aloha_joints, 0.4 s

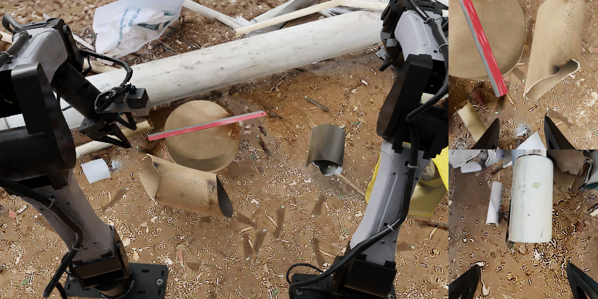R joints -12 134 122 -56 30 46, 512 -421 113, 23 -56 -80, -91 -42 3, 91. L joints 18 102 81 -85 28 114, 273 232 124, -9 -52 -85, -100 4 8, 46. Camera -125 2 699, 54 3 -84, 6 -100 0
[0.313, 1.778, 1.407, -1.491, 0.485, 1.982, 0.50, -0.213, 2.331, 2.137, -0.974, 0.528, 0.806, 0.99]

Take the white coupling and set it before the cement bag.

[0.315, 1.765, 1.381, -1.489, 0.459, 1.976, 0.49, -0.228, 2.378, 2.192, -0.960, 0.569, 0.837, 1.00]
